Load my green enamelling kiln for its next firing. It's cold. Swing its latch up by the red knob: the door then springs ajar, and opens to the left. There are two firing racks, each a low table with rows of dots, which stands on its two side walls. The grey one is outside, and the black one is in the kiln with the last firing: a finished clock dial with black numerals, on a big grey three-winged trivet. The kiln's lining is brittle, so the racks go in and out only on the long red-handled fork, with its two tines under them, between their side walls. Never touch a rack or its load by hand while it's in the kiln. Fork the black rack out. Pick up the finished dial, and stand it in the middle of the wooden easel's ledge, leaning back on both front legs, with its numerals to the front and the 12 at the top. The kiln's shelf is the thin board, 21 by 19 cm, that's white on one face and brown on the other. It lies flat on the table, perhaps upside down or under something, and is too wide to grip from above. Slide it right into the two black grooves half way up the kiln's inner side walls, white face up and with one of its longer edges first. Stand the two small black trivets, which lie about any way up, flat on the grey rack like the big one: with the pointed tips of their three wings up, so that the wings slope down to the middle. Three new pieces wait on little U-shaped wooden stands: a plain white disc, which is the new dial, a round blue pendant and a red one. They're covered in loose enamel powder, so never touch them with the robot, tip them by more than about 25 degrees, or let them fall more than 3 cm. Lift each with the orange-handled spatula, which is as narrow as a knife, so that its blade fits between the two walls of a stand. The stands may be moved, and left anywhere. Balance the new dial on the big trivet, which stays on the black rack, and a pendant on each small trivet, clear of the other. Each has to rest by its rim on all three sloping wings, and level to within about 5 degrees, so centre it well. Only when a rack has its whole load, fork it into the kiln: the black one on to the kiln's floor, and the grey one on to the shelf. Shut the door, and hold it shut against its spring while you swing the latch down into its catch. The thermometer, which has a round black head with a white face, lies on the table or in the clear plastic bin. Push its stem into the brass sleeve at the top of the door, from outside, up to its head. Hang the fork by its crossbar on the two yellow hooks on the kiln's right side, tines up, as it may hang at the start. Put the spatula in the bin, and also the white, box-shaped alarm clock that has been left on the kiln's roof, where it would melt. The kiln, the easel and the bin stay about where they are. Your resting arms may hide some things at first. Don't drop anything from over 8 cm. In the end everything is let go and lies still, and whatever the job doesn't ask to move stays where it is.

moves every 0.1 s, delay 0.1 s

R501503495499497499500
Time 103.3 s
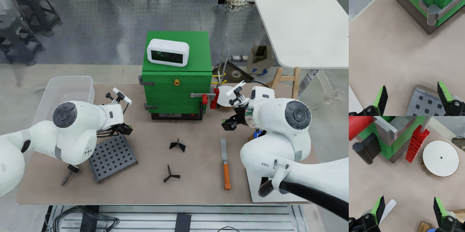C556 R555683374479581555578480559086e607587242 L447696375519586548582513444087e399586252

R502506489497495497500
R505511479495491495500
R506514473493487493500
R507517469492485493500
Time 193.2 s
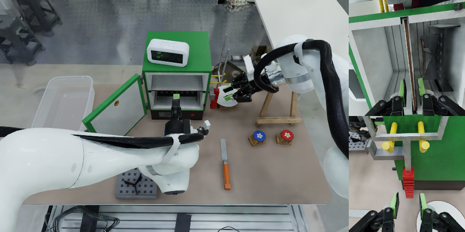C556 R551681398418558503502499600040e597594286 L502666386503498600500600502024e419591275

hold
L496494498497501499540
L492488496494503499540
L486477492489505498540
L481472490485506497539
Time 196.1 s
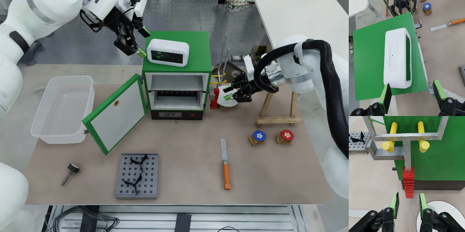C556 R551681398418558503502499600040e597594286 L480619399557582504487514402075e414593283

L499492510493503498500
L499496512493503499500
L503499512495502500500
L503496508496502500500
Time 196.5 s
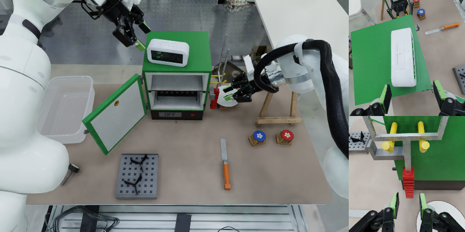C556 R551681398418558503502499600040e597594286 L480618403559580494483505402075e421601296

L500496504
L499498506497501500500
L503499506497501499500
L501499508496502499500
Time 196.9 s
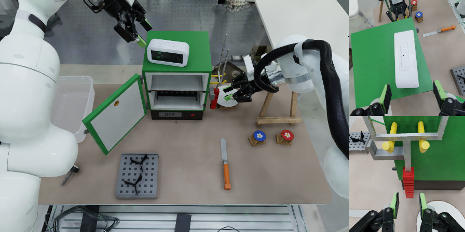C556 R551681398418558503502499600040e597594286 L481616405560579489481501402075e420608305

L500500507
L500499502
L501498499
hold
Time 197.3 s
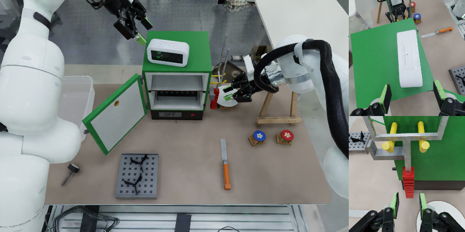C556 R551681398418558503502499600040e597594286 L481616406560579487480499402075e417615313

L499501502
L500502502
hold
hold
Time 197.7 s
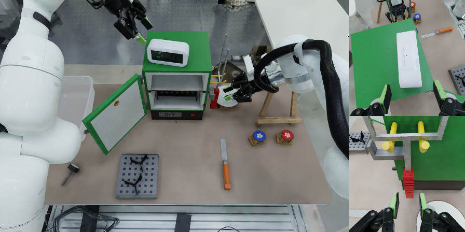C556 R551681398418558503502499600040e597594286 L481617406560579487480499402075e418614312

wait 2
L503504500
L506508499
L509511499
L509510498
L507510499
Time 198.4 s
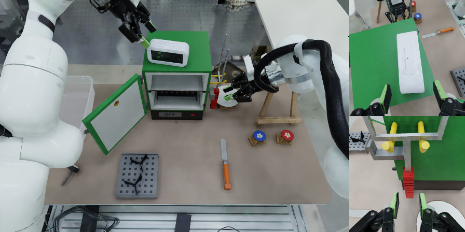C556 R551681398418558503502499600040e597594286 L484620406560579487480499402075e421612309

L508511498
L507510498
L507509498
L503505499500500500460
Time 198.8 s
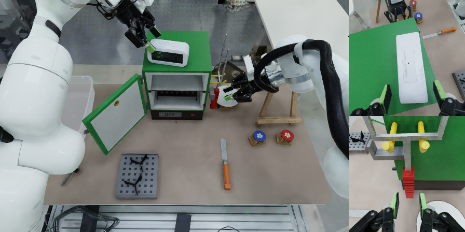C556 R551681398418558503502499600040e597594286 L488625406560579487480499402075e423610306

L500501499500500500460
L499499499500500500460
L499499499500500500460
L499500499500500500460
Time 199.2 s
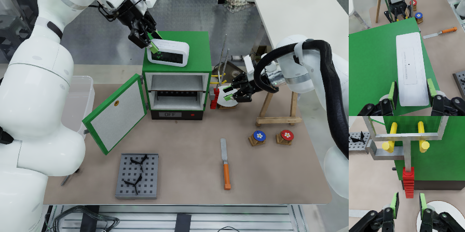C556 R551681398418558503502499600040e597594286 L488625406560579487480499402050e423609305

L500500499500500500460
L500500499500500500460
L500500500500500500460
hold
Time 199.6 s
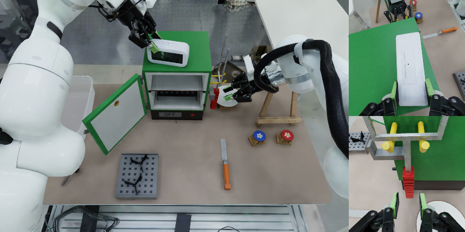C556 R551681398418558503502499600040e597594286 L488625406560579487480499402047e423609306

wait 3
L500492500
L500484500
L500479500
L500481500
L501490501
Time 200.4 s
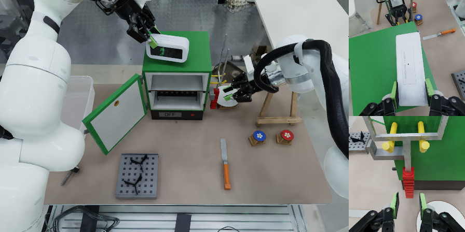C556 R551681398418558503502499600040e597594286 L487619406560579487480499402047e421612309

L502497500
L502500499e502498498
L502499499
L500498500
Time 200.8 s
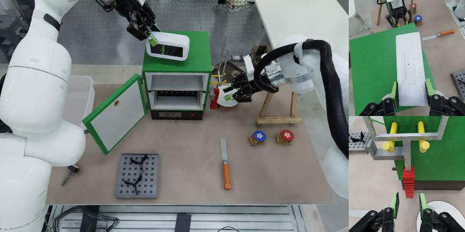C556 R551681398418558503502499600040e597594286 L488618406560579487480499402047e420615312

hold
hold
hold
hold
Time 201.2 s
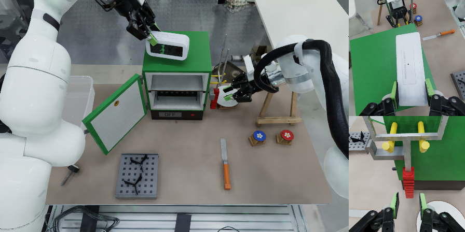C556 R551681398418558503502499600040e597594286 L488618406560579487480499402047e420615312

hold
hold
hold
hold
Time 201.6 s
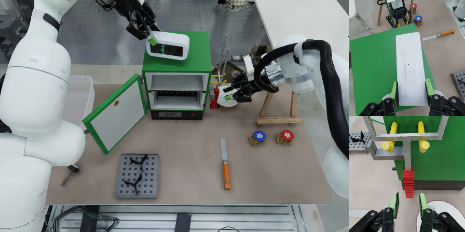C556 R551681398418558503502499600040e597594286 L488618406560579487480499402047e419614311

L491499501500498500490
L481498502500496500490
L469496502500494500490
L466495501500494500490
L467497502501495500490
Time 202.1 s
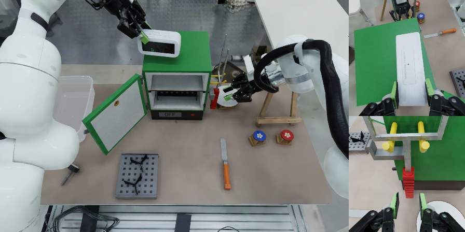C556 R551681398418558503502499600040e597594286 L477616407561579492488499401047e418608306

L468498503501494500490
L467498502500493500490
L465497502500494500490
L478498501501497500490
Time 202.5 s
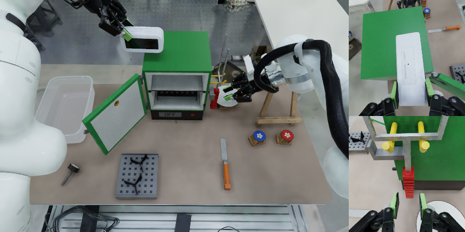C556 R551681398418558503502499600040e597594286 L464615409561579497496499400047e415603301

L478500501501496500490
L473500502500494500490
L462499502500492500490
L475499500500496500490
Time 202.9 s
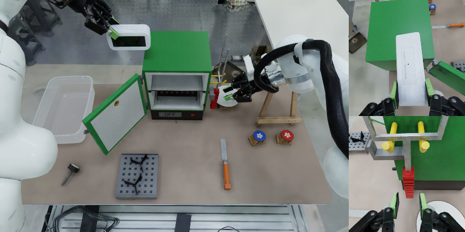C556 R551681398418558503502499600040e597594286 L450613410561579503506499400047e412600297

L480502500500496500490
L474505502500493500490e489490486
L462504502501491500490e485487481
L475501497501495500490
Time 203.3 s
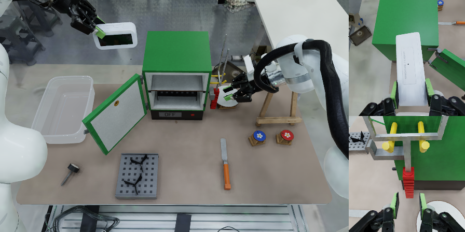C556 R551681398418558503502499600040e597594286 L439614412561579509516500401047e408597294

L480504499500495500490
L475509503500492501490
L463509501500491500490
L476504496500495500490
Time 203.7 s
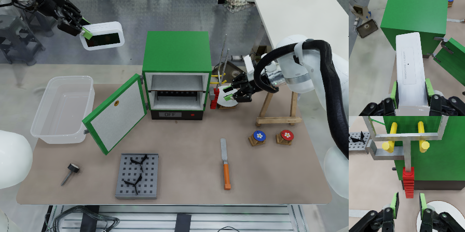C556 R551681398418558503502499600040e597594286 L427616412559579516526500403047e405594289

L480507499500494500490
L475512502501491501490
L464514499501490500490
L477508495500494499490
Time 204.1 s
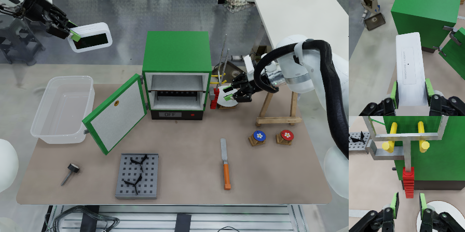C556 R551681398418558503502499600040e597594286 L416619413557579523537500407047e401592284

L482511498500493500490
L478517501500490501490
L468520498501489500490
L479512495500494499490
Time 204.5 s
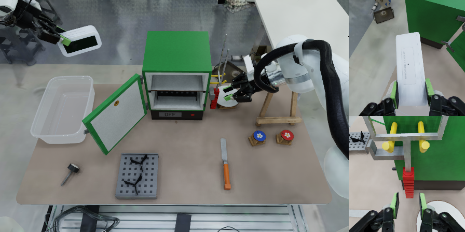C556 R551681398418558503502499600040e597594286 L406624413553579530549500413047e397590278

L484515497500494500490
L481522500500490501490
L473528497501488501490
L484517494501494500490
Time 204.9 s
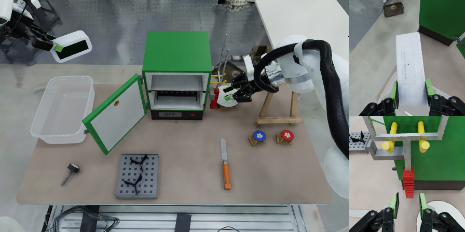C556 R551681398418558503502499600040e597594286 L396632413548579538561501421047e392588272

L488518496500493500490
L485525498500490501490
L480534495501488501490
L489520493501494500490
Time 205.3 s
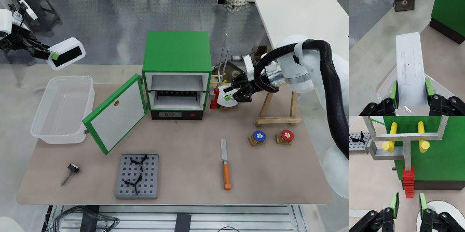C556 R551681398418558503502499600040e597594286 L389641412542579544572501430047e388588267

L492520495500494500490
L492527496499491500490
L488539494500488501490
L494524494501493501490
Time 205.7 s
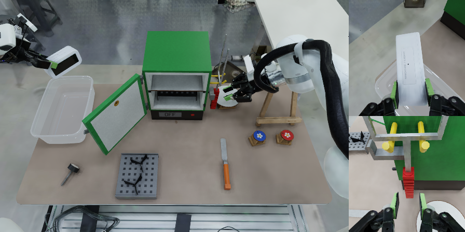C556 R551681398418558503502499600040e597594286 L384652410536579549580500440047e385588263

L497521494501494501490
L496528494500492500490
L495540492500490501490
L499525494501494500490
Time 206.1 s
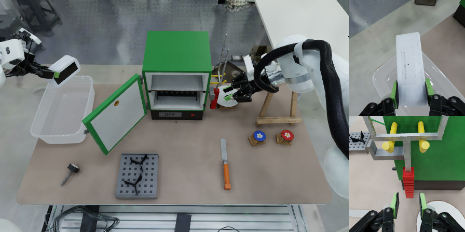C556 R551681398418558503502499600040e597594286 L382663408529579553587501451047e385587260

L503521494501495500490
L503528493500493500490
L503540491500492501490
L503525495501495501490
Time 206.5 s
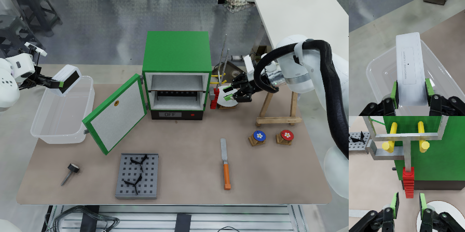C556 R551681398418558502502499600040e597594286 L382674406523579556592501460047e385587261

L504522496501495500490
L506528494500494500490
L508540491500493501490
L507525495501496501490
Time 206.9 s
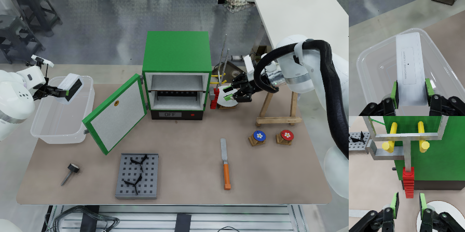C556 R551681398418558502502499600040e597594286 L383686404518579558595501469047e387587263

L505520496501496501490
L503523495500495500490
L505529493500495501490
L505522497
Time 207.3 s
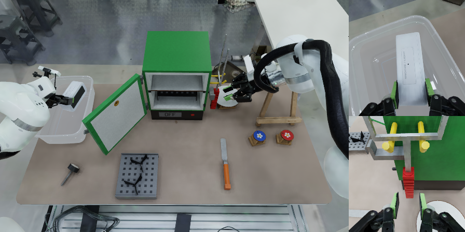C556 R551681398418558502502499600040e597594286 L385695402513579560597501477047e390588268

L502515498
L499509499500500500490
L502509499
L501509499
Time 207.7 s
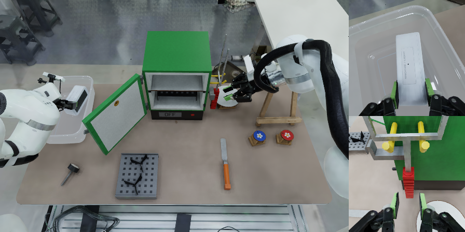C556 R551681398418558502502499600040e597594286 L386699402513578561598501478047e394588272

L500511498
L501507500
L501506499
L501508498
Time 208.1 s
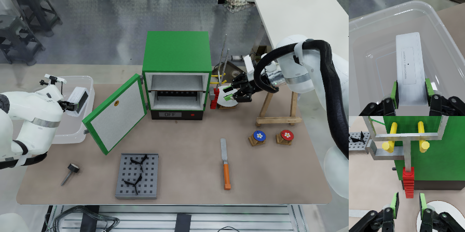C556 R551681398418558502502499600040e597594286 L385701402513578561598501478047e397589275

L501510498
L501507500
L501504500
L500502498
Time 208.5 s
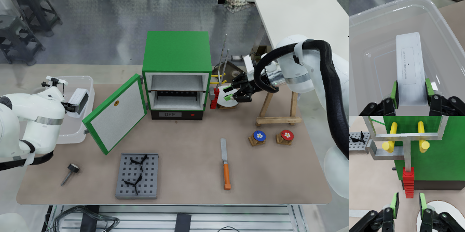C556 R551681398418558502502499600040e597594286 L386704402513578561598501478047e399589276

L500502498
L501502498
L501502498
L500501498
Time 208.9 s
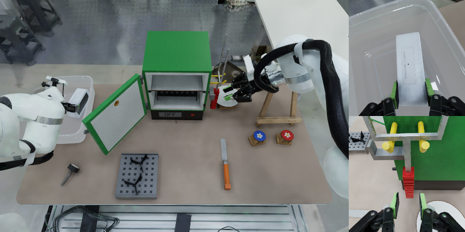C556 R551681398418558502502499600040e597594286 L386704402513579560597501478047e399589276

hold
L500500499500500501518
L501500499500500500518
L501500499500500500518
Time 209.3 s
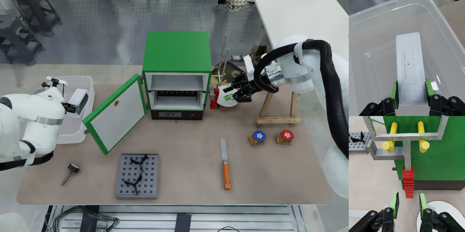C556 R551681398418558502502499600040e597594286 L386704402512579560597502477053e399589276

L500500499500500500512
hold
hold
hold
